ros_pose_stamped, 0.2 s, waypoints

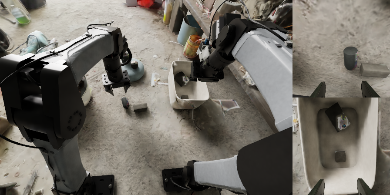R 345 -257 178, 28 -5 -96, -12 -99 2, 47. L 351 70 97, -16 -1 -99, 22 -97 -3, 53. Camera 60 -10 557, 48 -8 -87, -8 -100 4
right_pose: {position: {x: 0.3447, y: -0.2571, z: 0.1781}, orientation: {x: 0.988, y: -0.058, z: 0.141, w: 0.018}}
right_gripper: {position: 0.0467}
left_pose: {position: {x: 0.3505, y: 0.0696, z: 0.0975}, orientation: {x: -0.990, y: -0.112, z: 0.082, w: 0.005}}
left_gripper: {position: 0.0528}

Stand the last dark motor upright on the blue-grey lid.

right_pose: {position: {x: 0.3400, y: -0.2492, z: 0.2001}, orientation: {x: 0.977, y: -0.085, z: 0.193, w: 0.017}}
right_gripper: {position: 0.0479}
left_pose: {position: {x: 0.3518, y: 0.0551, z: 0.0832}, orientation: {x: -0.987, y: -0.133, z: 0.089, w: -0.010}}
left_gripper: {position: 0.0523}
